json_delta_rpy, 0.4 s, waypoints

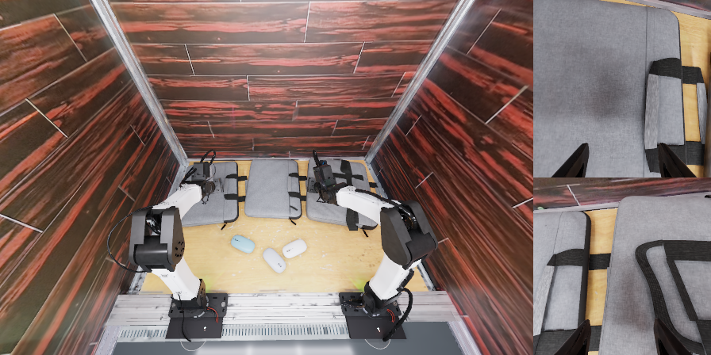R 471 -183 109, 72 -6 -69, -10 -100 -2, 59. L 460 318 103, 60 3 -80, 16 -98 8, 59. Camera -46 59 801, 63 0 -78, -1 -100 -1

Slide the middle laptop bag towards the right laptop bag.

{"right": {"position": {"x": 56.5, "y": 117.6, "z": -21.0}, "rotation": {"roll": 1.3, "pitch": 20.2, "yaw": 1.8}, "grip": 0.47}, "left": {"position": {"x": 52.8, "y": -36.6, "z": -16.2}, "rotation": {"roll": -11.2, "pitch": 19.3, "yaw": -9.0}, "grip": 0.47}}
